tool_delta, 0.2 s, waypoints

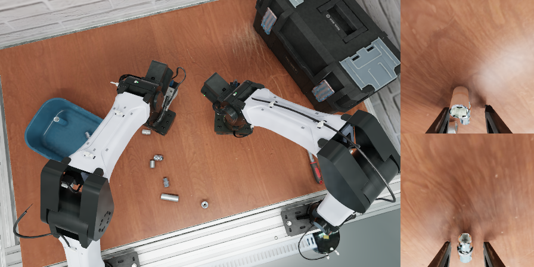R 92 752 174, 1 100 -1, 100 -1 -7, 40. L -122 752 188, -1 100 -2, 89 0 -45, 37. Camera 768, 0 98 21, 100 0 0

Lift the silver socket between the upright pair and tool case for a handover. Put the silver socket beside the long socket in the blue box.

R500500500500500500497 L500500500500500500497
